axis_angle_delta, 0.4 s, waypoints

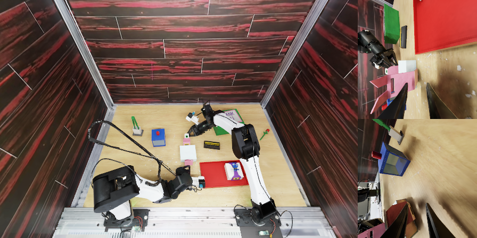R 439 -1 43, -13 79 -60, 58 -43 -69, 36. L 213 9 46, 75 -42 -51, -56 1 -83, 38. Camera -123 50 883, 64 1 -77, 0 -100 -1

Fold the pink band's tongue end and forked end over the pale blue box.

right position: 0.1 0.0 0.4; rotation: 0.61 -0.77 0.21 0.7; gripper: 3.5
left position: 0.2 0.1 0.1; rotation: -0.29 -0.29 0.91 0.8; gripper: 3.9
